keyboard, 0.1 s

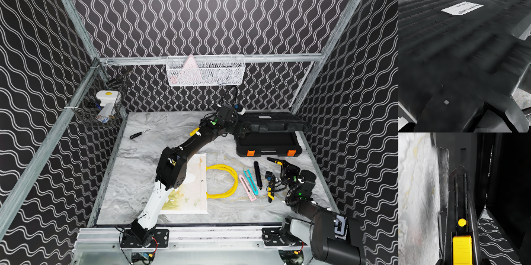R 407 819 428, 1 35 94, -3 -94 35, 30. L 211 720 581, 76 55 34, 61 -43 -67, 79. Camera 902, -2 79 61, 100 2 0

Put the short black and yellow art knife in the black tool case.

R> x14 L> x21
